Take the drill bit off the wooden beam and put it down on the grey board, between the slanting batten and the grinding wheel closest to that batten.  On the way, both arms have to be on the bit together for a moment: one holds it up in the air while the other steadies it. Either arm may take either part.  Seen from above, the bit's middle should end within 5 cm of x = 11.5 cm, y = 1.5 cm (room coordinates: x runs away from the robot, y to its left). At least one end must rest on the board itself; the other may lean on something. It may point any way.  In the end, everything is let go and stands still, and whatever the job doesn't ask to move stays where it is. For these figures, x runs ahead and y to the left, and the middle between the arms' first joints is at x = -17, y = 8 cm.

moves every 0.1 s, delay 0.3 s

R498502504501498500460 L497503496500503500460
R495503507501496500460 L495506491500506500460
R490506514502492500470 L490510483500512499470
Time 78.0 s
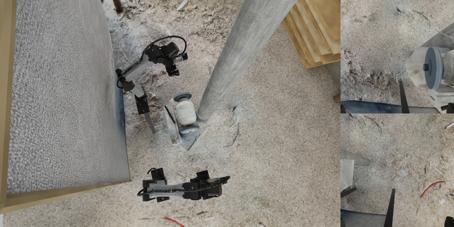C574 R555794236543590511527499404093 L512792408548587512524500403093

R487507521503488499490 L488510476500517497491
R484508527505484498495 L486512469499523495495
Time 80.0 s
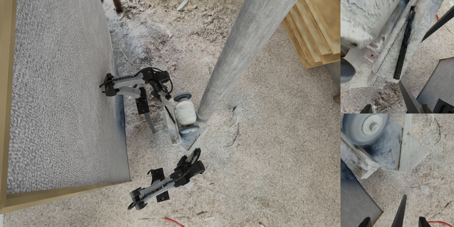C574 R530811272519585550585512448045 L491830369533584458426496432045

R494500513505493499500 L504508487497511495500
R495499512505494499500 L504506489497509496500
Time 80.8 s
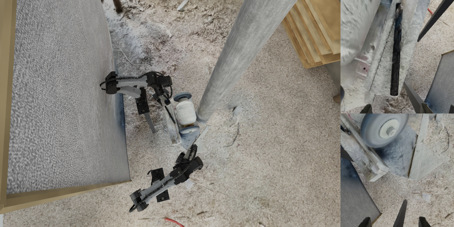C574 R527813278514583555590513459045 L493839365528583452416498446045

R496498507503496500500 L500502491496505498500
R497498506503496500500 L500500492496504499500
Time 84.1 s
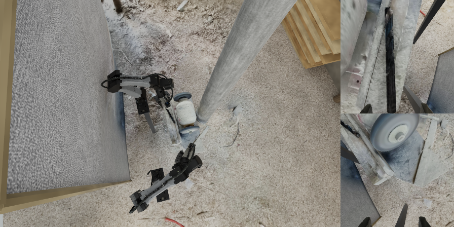C574 R525813280511580558592513464045 L494844362524581447411496454045

L506509499
L506510499
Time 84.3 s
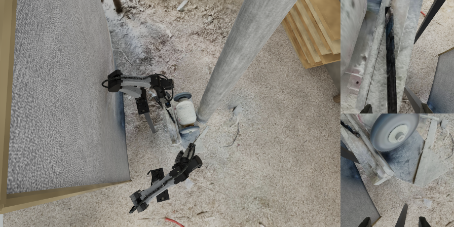C574 R525813280511580558592513464045 L494845361524581447411496454045

L505510499
L505510499
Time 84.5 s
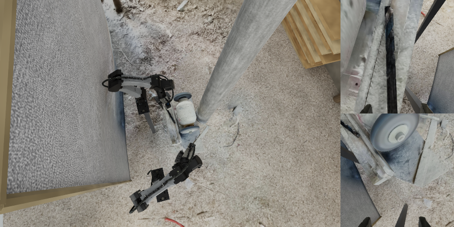C574 R525813280511580558592513464045 L495846361524581447411496454045

L505509500
L505509500
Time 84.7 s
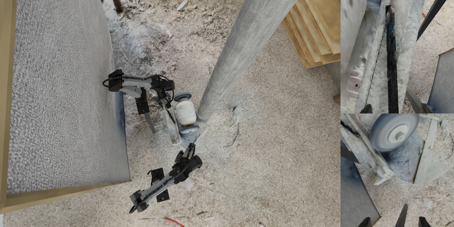C574 R525813280511580558592513464045 L495848361524581446411496454045

L505510500
L505510500
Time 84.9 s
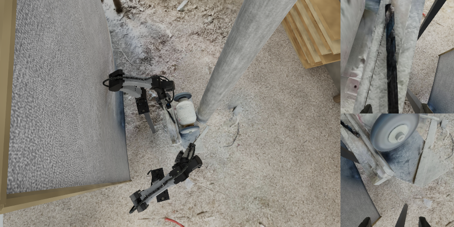C574 R525813280511580558592513464045 L495849360524581446411496454045

L504510500
L504510500501497499500
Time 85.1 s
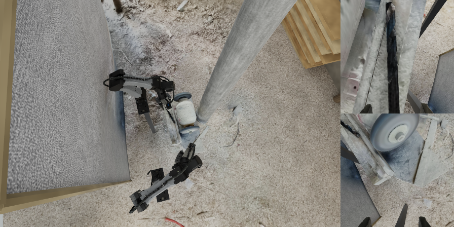C574 R525813280511580558592513464045 L496850360524581446411496454045

L504511500501498499500
L504510501
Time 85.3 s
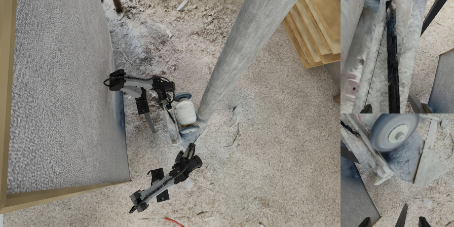C574 R525813280511580558592513464045 L496851360524581446411496454045

L504509501
L504509501
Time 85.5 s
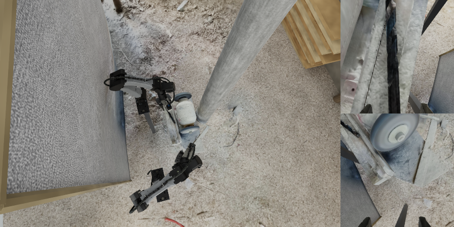C574 R525813280511580558592513464045 L496852360524581446411496454045

L503509501
L503510501
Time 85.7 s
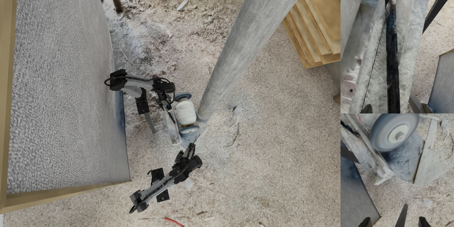C574 R525813280511580558592513464045 L496853360524581446411496454045

L503509502
L503510502
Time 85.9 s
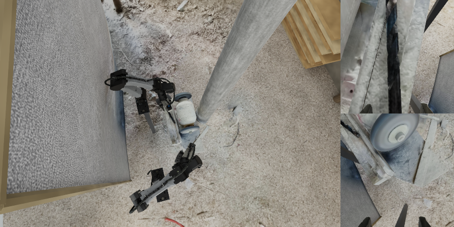C574 R525813280511580558592513464045 L496854360524581446411496454045

L501511502
L500500500500500500500
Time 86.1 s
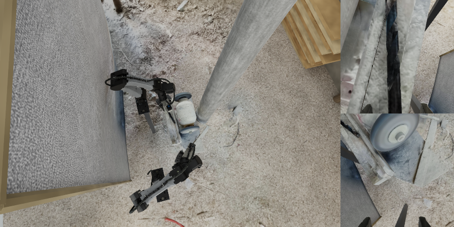C574 R525813280511580558592513464045 L496855360525580446411496454045

L500500500500500500500
hold
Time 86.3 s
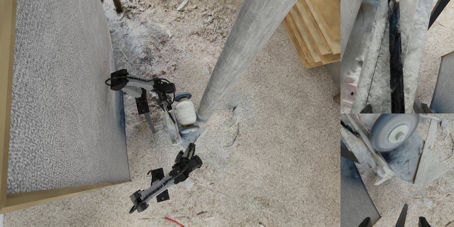C574 R525813280511580558592513464045 L497855359526580445411498454045

hold
L499502500500500501478
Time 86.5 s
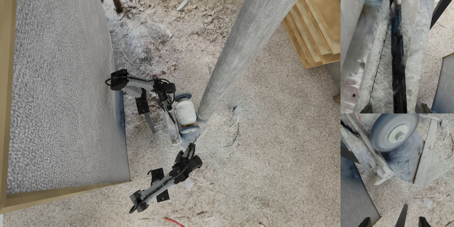C574 R525813280511580558592513464045 L497855359527579445411498454045

L499503500500500501478
L499503501500500501465
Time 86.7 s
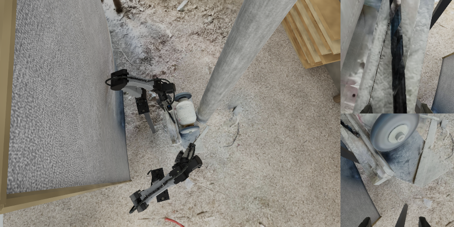C574 R525813280511580558592513464045 L497855359527579445411498454045

L499502501501500500476
L499502501501499500489
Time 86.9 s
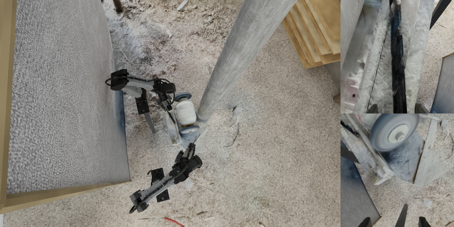C574 R525813280511580558592513464045 L497855359526579445411498454023

L499503501501499501489
L499502501501499501489
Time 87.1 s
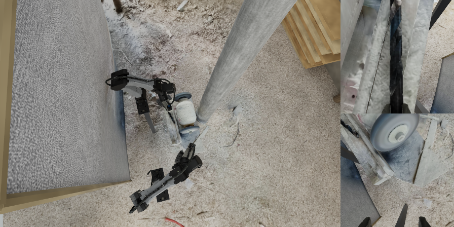C574 R525813280511580558592513464045 L497855359526579445411498454011

R499501499500498500500 L495494500501501500490
R497501498500497500500 L491486499501503500490
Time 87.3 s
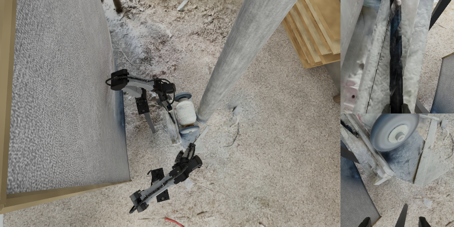C574 R525813280511580558592513464045 L497855359526579445411498454011

R494502497501494501500 L489471496502505500490
R491503496501492501500 L491459494503507498490
R490503496501492502500 L494459493503507497490
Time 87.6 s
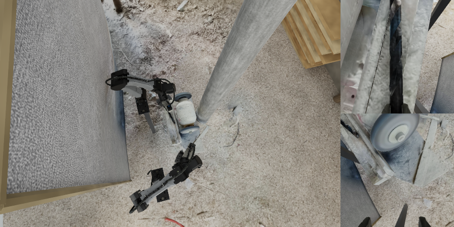C574 R525813280511580559593513465045 L496855359525579445411496455011

R489503495501492502500 L497467484504507495490
R488503494502491502500 L499475476505507494490
